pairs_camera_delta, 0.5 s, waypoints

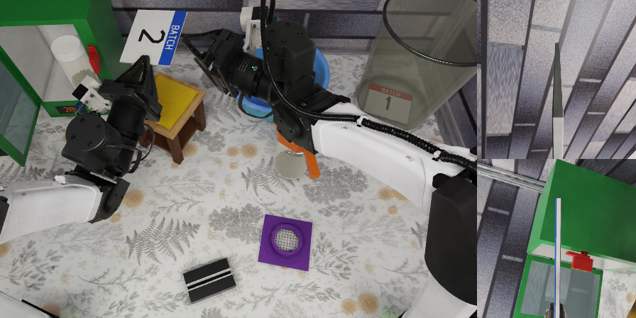R -73 -186 579, -82 -46 35, 24 29 93, 51. L -165 -169 596, 22 -94 25, -23 -30 -93, 4. Camera 709, 2 -49 -87

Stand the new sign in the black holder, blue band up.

R: position x=+0 y=-2 z=-3 rotation rx=+0.7 ry=-0.4 rz=+0.2 grip=-1 | L: position x=+0 y=-2 z=-3 rotation rx=+0.6 ry=+0.3 rz=+0.2 grip=-4
